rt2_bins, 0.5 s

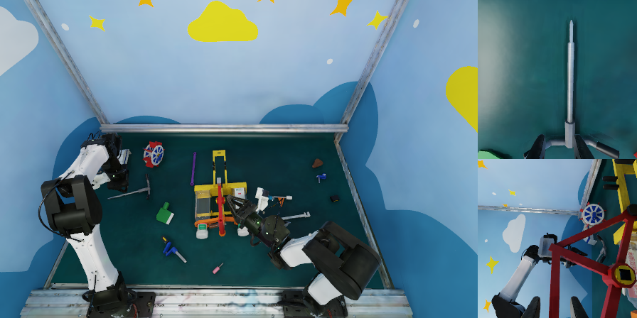R 276 -37 181, 68 73 9, 8 5 -100, 25. L 393 393 76, -1 6 -100, 97 25 1, 25. Camera -99 -61 871, 63 -1 -78, -1 -100 0

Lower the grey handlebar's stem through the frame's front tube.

0 128 128 128 128 128 128 183 132 139 123 124 126 133 189
